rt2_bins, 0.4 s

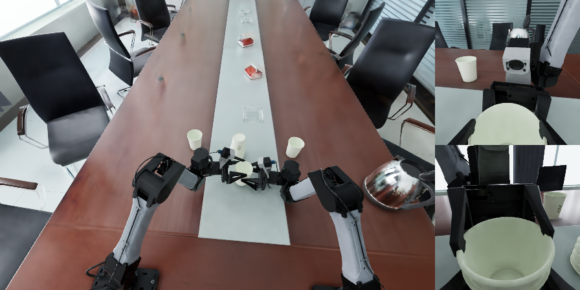R 410 -28 62, 8 100 -1, 100 -8 -3, 67. L 411 -16 101, 10 -99 -1, -99 -11 1, 70. Camera -94 65 810, 66 4 -75, 8 -100 2

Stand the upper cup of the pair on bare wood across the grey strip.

0 128 128 128 128 128 128 81 128 128 136 125 124 128 76
